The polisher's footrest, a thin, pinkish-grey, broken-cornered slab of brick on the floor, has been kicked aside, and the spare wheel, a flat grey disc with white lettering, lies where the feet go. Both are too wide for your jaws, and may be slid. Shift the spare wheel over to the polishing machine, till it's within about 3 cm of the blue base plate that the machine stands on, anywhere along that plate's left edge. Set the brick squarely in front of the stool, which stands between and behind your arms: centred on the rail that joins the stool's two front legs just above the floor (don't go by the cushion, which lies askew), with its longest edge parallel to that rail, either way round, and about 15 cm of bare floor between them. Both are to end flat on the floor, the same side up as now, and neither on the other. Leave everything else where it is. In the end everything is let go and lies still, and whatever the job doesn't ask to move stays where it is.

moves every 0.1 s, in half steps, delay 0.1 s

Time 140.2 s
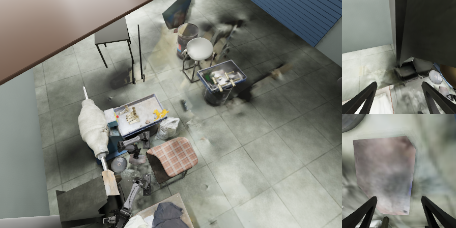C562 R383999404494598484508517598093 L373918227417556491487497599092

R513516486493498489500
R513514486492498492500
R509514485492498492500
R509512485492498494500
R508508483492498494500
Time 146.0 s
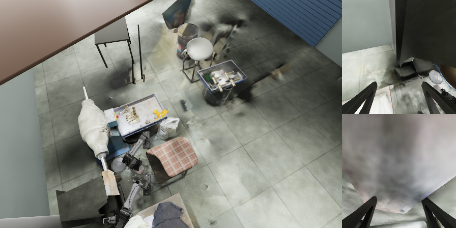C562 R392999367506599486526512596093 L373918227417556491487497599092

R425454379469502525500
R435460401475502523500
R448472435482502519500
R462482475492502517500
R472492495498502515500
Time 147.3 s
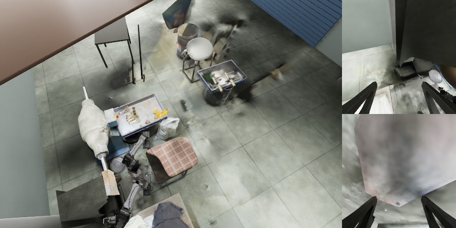C562 R387999357501597478525521594093 L373918227417556491487497599092

R488500532509500510500
R490500532509500510500
R490502532508500508500
R490502532508500508500
R490502532508500508500
R490502532508500508500
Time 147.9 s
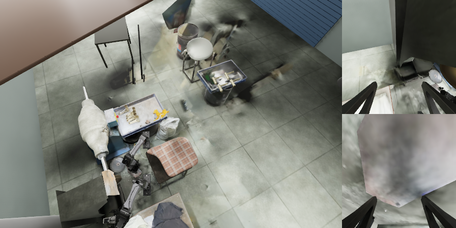C562 R387999357500597477524522594093 L373918227417556491487497599092

R488502526508502508500
R497502519507502504500
R507500513
R510500506
R511500501
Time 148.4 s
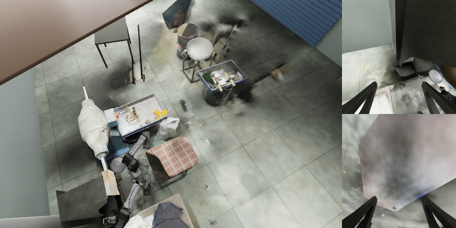C562 R384999360494598481524520595093 L373918227417556491487497599092

R508500498
R506500498
R506500498
R504500499
hold
hold
R503500497
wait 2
R505488503499492498500
R506474507498484501500
R504462514499472502500
R501458518499460504500
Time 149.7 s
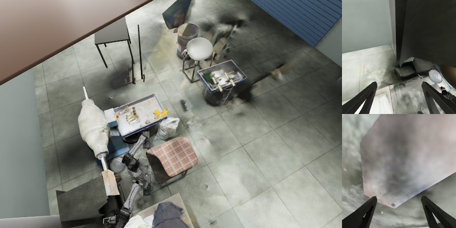C562 R385999361495598481521519596093 L373918227417556491487497599092

R490462525497454505500
R479466528496448507500
R469474533494446508500
R467480532494442508500
R465488532494440508500
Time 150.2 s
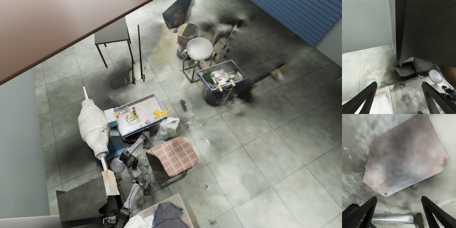C562 R382999367498598481497519598093 L373918227417556491487497599092

R465494532494438508500
R467502533496436507500
R470508535498436507500
R475514531499438504500
R476518525497440505500
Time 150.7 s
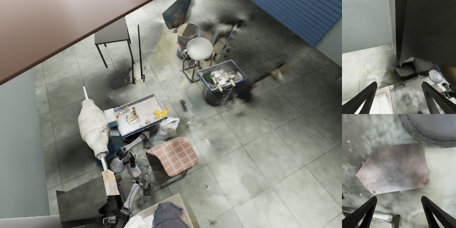C562 R373999374499598478465520592093 L373918227417556491487497599092

R485522521499446502500
R500526523500452500500
R514530523501458496500
R523532525502464493500
R531542525505474488500
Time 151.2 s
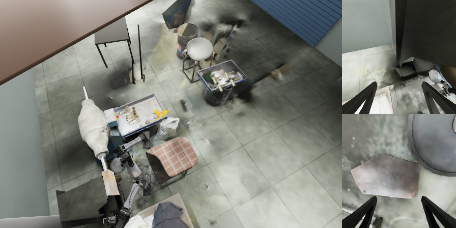C562 R365999374499597476441519578093 L373918227417556491487497599092

R538552525507482486500
R540548525507490486500
R542546526508494483500
R542542526508494483500
R537542523507496486500
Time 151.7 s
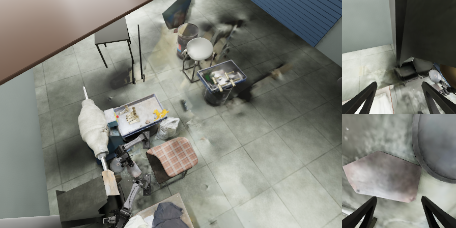C562 R364999375502598478435518574093 L373918227417556491487497599092

R539542523507496486500
R542544524507496486500
R540540525505496488500
R540538525505496488500
R539536523505496488500
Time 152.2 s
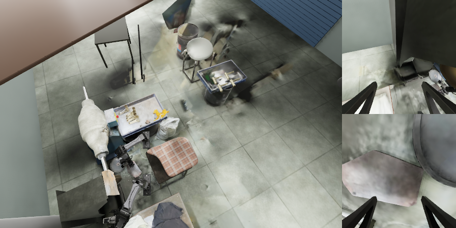C562 R364999375504598479435518574093 L373918227417556491487497599092

R537534523503496489500
R537530523504496491500
R539528523504496491500
R539526523504498491500
R539526523504498491500
R539526523503498489500
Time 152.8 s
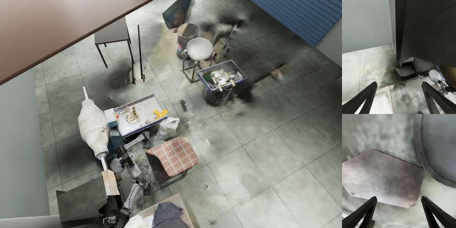C562 R364999375505598480435518574093 L373918227417556491487497599092

R532524520504498491500
R519512509500498494500
hold
hold
R505502495495500497500
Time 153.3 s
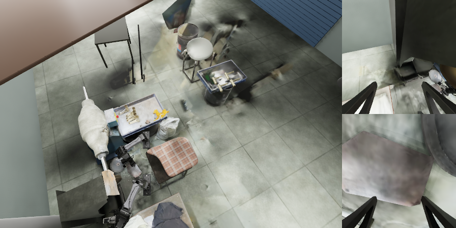C562 R369999378508598482435519573093 L373918227417556491487497599092

R508500490493502498500
R512500482490502494500
R517498477487502491500
R529496459483504490500
R538492442480508489500
R544492432480510489500
R554490424480510487500
R560488416477508485500
R558488416477508485500
R552490424480510487500
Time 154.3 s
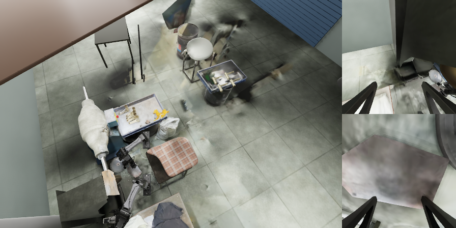C562 R372999372507598482438518576093 L373918227417556491487497599092

R549490427480512489500
R545490428481512491500
R543490429483512490500
R539490430483512492500
R535490429483512492500
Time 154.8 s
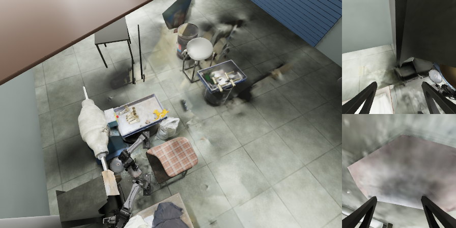C562 R379999364508598480442521578093 L373918227417556491487497599092

R531488428486512493500
R526488427486514495500
R524488425487514497500
R519488425487514497500
R514488426487514499500
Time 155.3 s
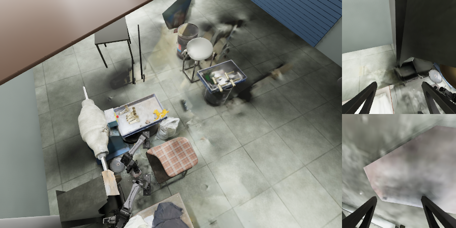C562 R386999356510597478446524581093 L373918227417556491487497599092

R512488429488514501500
R503490450492512502500
R495494474497512503500
R484498496500510506500
R483500507504508507500
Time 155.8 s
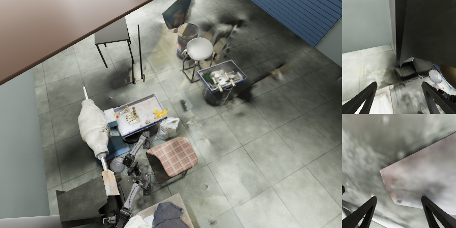C562 R390999349510596476449526582093 L373918227417556491487497599092

R483502513504508509500
R482504517507508511500
R484504517506508509500
R483504521506508509500
R484504525506508509500
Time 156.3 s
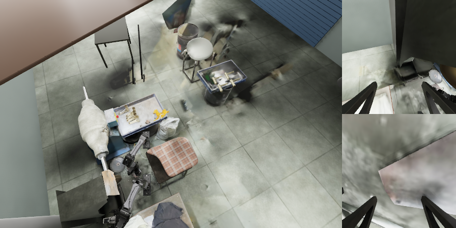C562 R389999349509597476449525582093 L373918227417556491487497599092

R483504529508508508500
R482504527506506509500
R483504521506506509500
R486502516504504507500
R487502512504504507500
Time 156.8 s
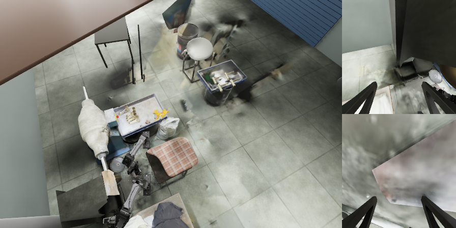C562 R388999352508597478450523584093 L373918227417556491487497599092

R489502511504504507500
R489502513504504507500
R489502511504504507500
R490502509502504506500
R490500503
R491500498
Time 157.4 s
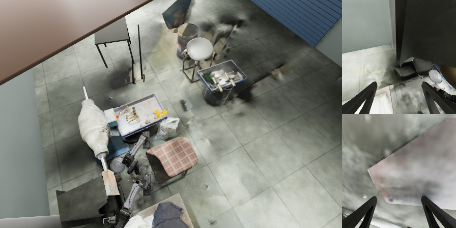C562 R387999354506598480450520584093 L373918227417556491487497599092

R496500499
hold
hold
hold
hold
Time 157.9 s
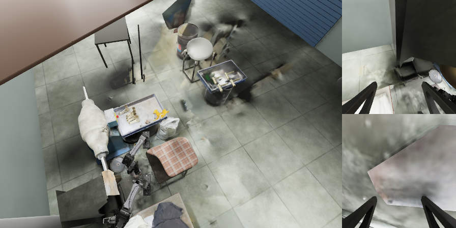C562 R387999353504598480450520585093 L373918227417556491487497599092

R491484515500496500500
R482466527500492500500
R464458545499488502500
R444450538493482506500
R432450510488480509500
R422458504484478510500
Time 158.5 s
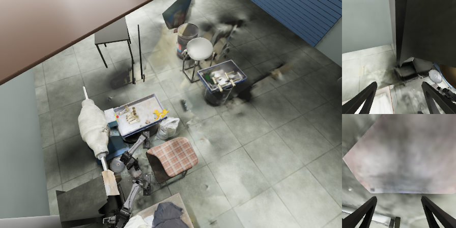C562 R385999368507599485451516586093 L373918227417556491487497599092

R422464508484476510500
R434470515486476508500
R440478522487476506500
R443484519487474506500
R453484502487476506500
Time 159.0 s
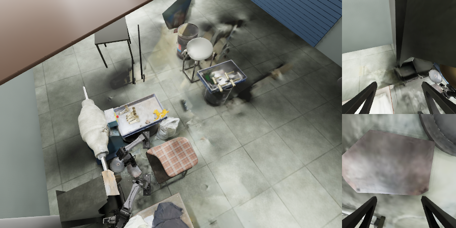C562 R373999377504598483446516582093 L373918227417556491487497599092

R459492503488478503500
R465500499488476503500
R473500493490480501500
R490512494495484495500
R510522491499486488500
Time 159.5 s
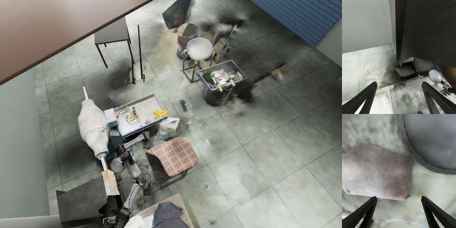C562 R364999381500598480439516578093 L373918227417556491487497599092

R518520491499488488500
R518516491498490486500
R518514491498492486500
R513514488499492488500
R516512490499492488500
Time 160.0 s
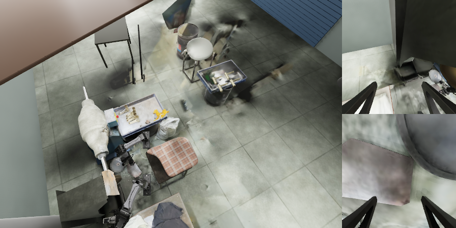C562 R364999381503598481437516576093 L373918227417556491487497599092

R516512490497492490500
R516510490497492490500
R516510490497494490500
R513512488497494490500
R511508489496494493500
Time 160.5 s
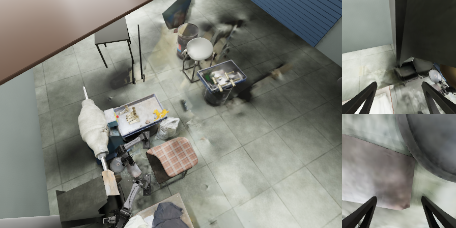C562 R365999382504598482437516576093 L373918227417556491487497599092

R511504489496494493500
R511504489494494493500
R513504488494494493500
R513504486494492493500
R513504486494492493500
R513504486494494493500
R513504486494494493500
R513504486494494493500
R513504486494494493500
R513504486494494493500
R513504486494494493500
R513504486494494493500
R513504486494494493500
R516496481494494493500
R519486476494494493500
R525486471494494493500
R528484464494494493500
R531482454487494491500
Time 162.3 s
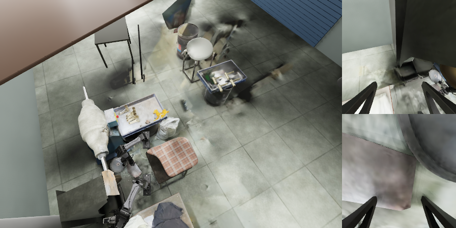C562 R366999381505598483437516576093 L373918227417556491487497599092

R525480448482498488500
R526478435478502487500
R533476423477504485500
R540476415478502487500
R540476415480504487500
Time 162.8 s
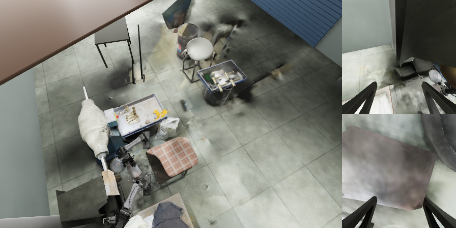C562 R370999377507598482438518576093 L373918227417556491487497599092

R539476413480504489500
R535476412479506489500
R532474411479506491500
R528474410479506491500
R525474408480506493500
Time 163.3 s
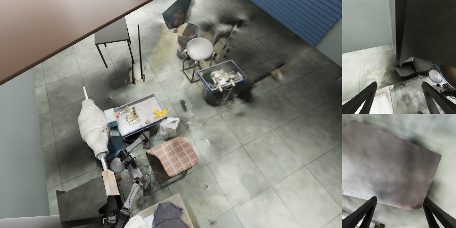C562 R377999371508598482442519579093 L373918227417556491487497599092

R525474407480506493500
R525472407480504493500
R522472403480504493500
R519470400478504495500
R517470394478506495500
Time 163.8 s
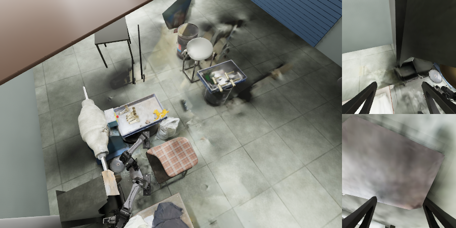C562 R383999365508598482446519582093 L373918227417556491487497599092

R514468389478504495500
R511468385477506498500
R510468381477504498500
R511466379477504498500
R501468396477502498500
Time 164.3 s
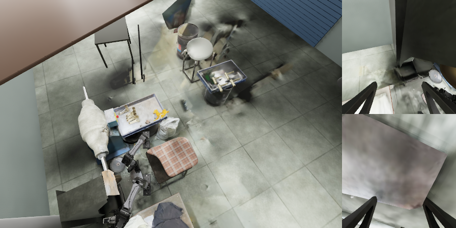C562 R388999359507598483450518585093 L373918227417556491487497599092

R493468413479500499500
R486472433484498500500
R485474442486498502500
R484476448486496504500
R482478455488496503500
R481478460491498504500
R481480466491496504500
R480480470493496506500
R480480472493496506500
R482480472493496504500
R482480472493496504500
R482480470493496504500
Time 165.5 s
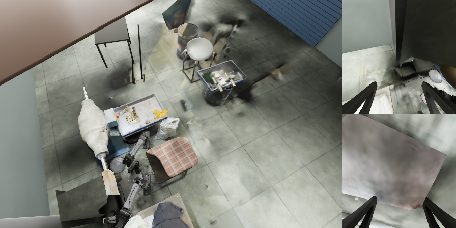C562 R389999357507598483452518586093 L373918227417556491487497599092

R482480470493496504500
R482480472493496504500
R484480471493496504500
R484480471493496504500
R484482471493496504500
R487486474495498503500
R488488478495498503500
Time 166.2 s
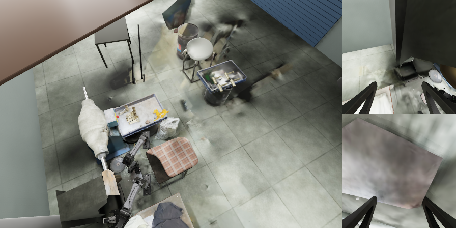C562 R388999357506598483451518585093 L373918227417556491487497599092

R490490480
R493492481
R493494483
R496496485
R496496486
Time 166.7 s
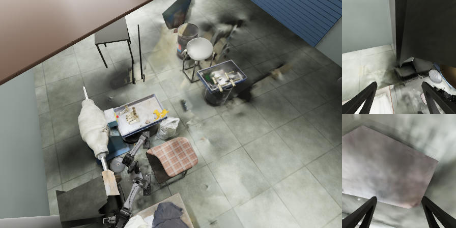C562 R387999356504598483450517585093 L373918227417556491487497599092

R499498488
R497498488
R497498490
R497498490
R497498490
R497498490
R497498490
R497498490
R497498490
R497498490
R498498492
R498500494
hold
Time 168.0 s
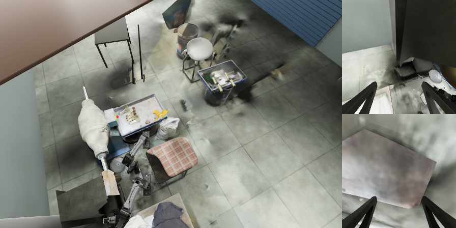C562 R386999354504598481450519585093 L373918227417556491487497599092

hold
hold
R485504498501508498500
R465508495501514498500
R474506488499512498500
R493508496503508497500
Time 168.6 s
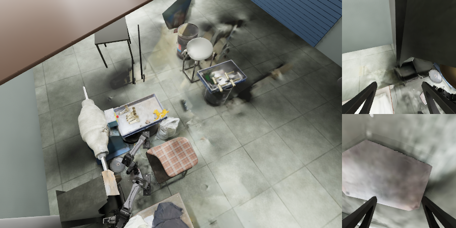C562 R382999351503597477452521585093 L373918227417556491487497599092

R521506501504504493500
R529502492501500489500
R535496470497498488500
R543492451494496487500
R545494453497496488500
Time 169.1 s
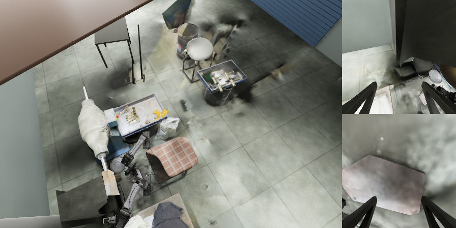C562 R380999345502596473453525585093 L373918227417556491487497599092

R546498461503496489500
R542502479508498490500
R541514506518502489500
R546526531526504489500
R550534539528504488500
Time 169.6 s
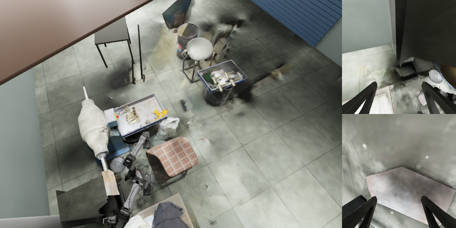C562 R383999327505592461448536578093 L373918227417556491487497599092

R550536541530504490500
R548538541530504490500
R547542545533504491500
R548546549533504491500
R548550556535504491500
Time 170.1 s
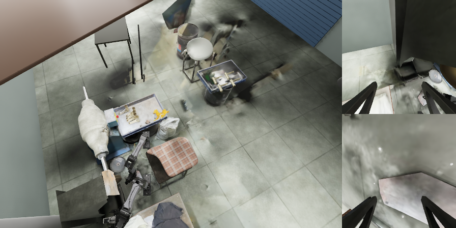C562 R386999317506591459447538576093 L373918227417556491487497599092

R547554560535504493500
R539562585540508494500
R531572608542510495500
R521582635549512497500
R519580634547510498500
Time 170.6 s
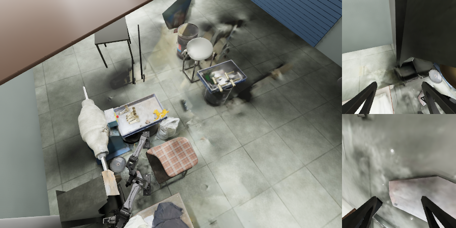C562 R389999311508591458446539575093 L373918227417556491487497599092

R520578629545510498500
R523576624543508499500
R524576622541508497500
R524574622541508497500
R524574622541508497500
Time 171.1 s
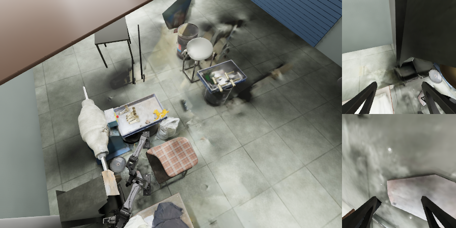C562 R389999312507592460447537576093 L373918227417556491487497599092

R521576633543510499500
R514558623539508500500
R503530596530506502500
R490484556520506505500
R483454531515506509500
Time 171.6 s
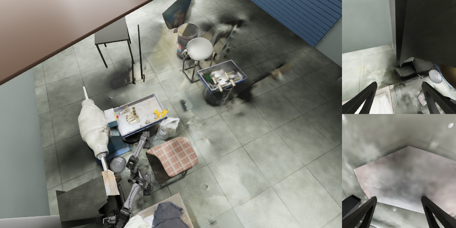C562 R392999330506597478449522583093 L373918227417556491487497599092

R478424512512506513500
R473402493508508516500
R472388481507508519500
R477386483511510520500
R492386492518510520500
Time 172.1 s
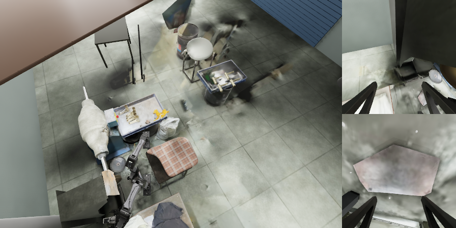C562 R390999335499599485452513587093 L373918227417556491487497599092

R504384501523510523500
R504414507519508518500
R499446511516508512500
R491474515510506508500
R493484519511504503500
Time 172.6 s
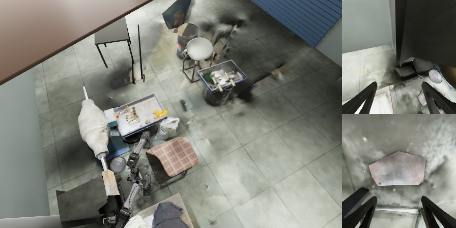C562 R392999332489599491454503589093 L373918227417556491487497599092

R493482512507504502500
R494482508507502502500
R492482502
R493482498
R494486493
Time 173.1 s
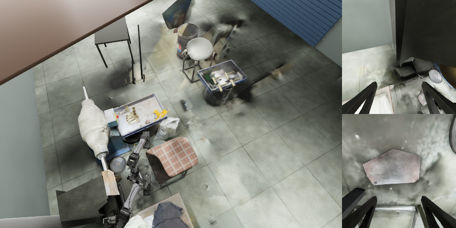C562 R392999335488599496455499589093 L373918227417556491487497599092

R497492495
hold
R499502502
hold
hold
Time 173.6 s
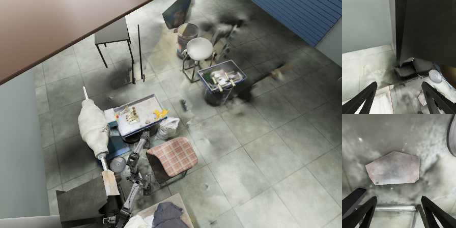C562 R391999334488599495455499589093 L373918227417556491487497599092

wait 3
R497514513493496496500
R492526525487492491500
R486544539480488487500
R482556534471484483500
R491550513472482487500
R500568516474480488500
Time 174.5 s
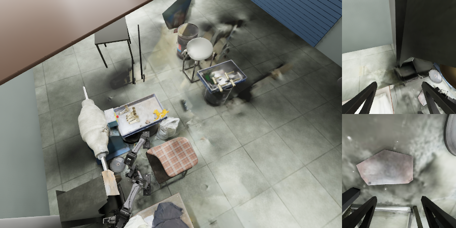C562 R386999343492599491456504589093 L373918227417556491487497599092

R508580521476478488500
R511574518480482489500
R510576520485486490500
R506572509485486491500
R506556492484488496500
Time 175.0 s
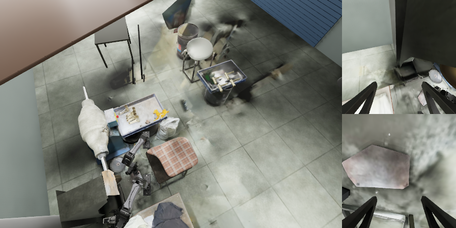C562 R384999350498599485452513587093 L373918227417556491487497599092

R508554490486490495500
R510552489489490497500
R510556489490490494500
R514554496494492491500
R515542500496492491500
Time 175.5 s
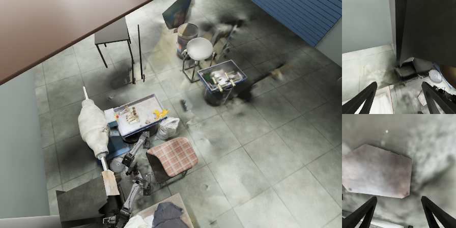C562 R383999349499598481450515585093 L373918227417556491487497599092

R517538502497492490500
R520538505499492488500
R523540510501492487500
R527542518501494487500
R530542521501494489500
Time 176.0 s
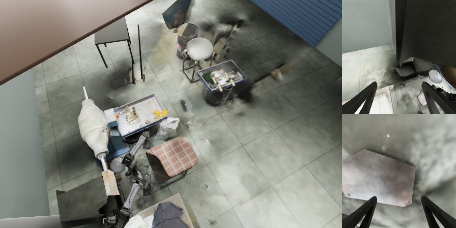C562 R381999346499598480449517584093 L373918227417556491487497599092

R529538517501494489500
R527536516499494490500
R526536512500494492500
R523532510498494492500
R524530512500494492500
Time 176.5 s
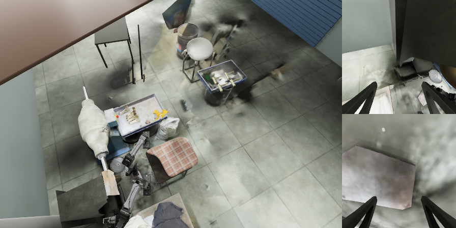C562 R382999347500598480449517584093 L373918227417556491487497599092

R526526514500494492500
R526524512498494492500
R526524512498494492500
R526524512498494492500
R521520511498494492500
